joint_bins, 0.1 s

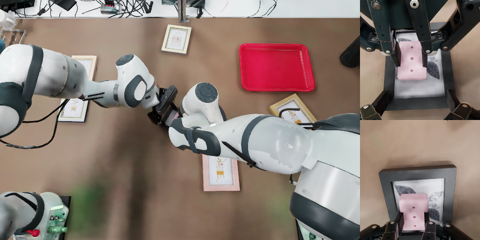R joints 82 37 -26 -115 46 161 141, 382 8 36, 14 24 -96, -87 50 0, 35. L joints -25 36 -21 -116 -29 152 105, 402 59 20, -22 -38 -90, -87 49 0, 89. Camera 10 -22 973, 36 3 -93, 2 -100 -3

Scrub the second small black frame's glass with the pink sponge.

128 131 127 134 127 125 130 1 128 128 128 128 128 128 128 255
